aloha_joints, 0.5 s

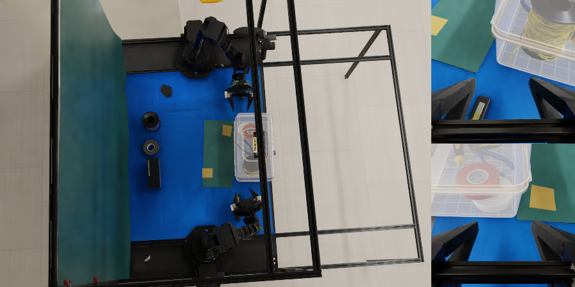R joints 64 10 56 78 -56 -26, -202 -181 59, 2 90 -44, 100 -2 1, 61. L joints -74 7 56 -100 -62 24, -188 228 62, 16 -86 -49, -97 -24 9, 61. Camera -38 548 2556, -1 -22 -98, -100 6 0
[-1.295, 0.118, 0.986, -1.742, -1.080, 0.421, 1.00, 1.125, 0.175, 0.985, 1.368, -0.983, -0.459, 1.00]

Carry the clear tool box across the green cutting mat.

[-1.271, 0.221, 0.958, -1.406, -1.066, 0.423, 1.00, 1.192, 0.360, 0.772, 1.423, -1.117, -0.468, 1.00]
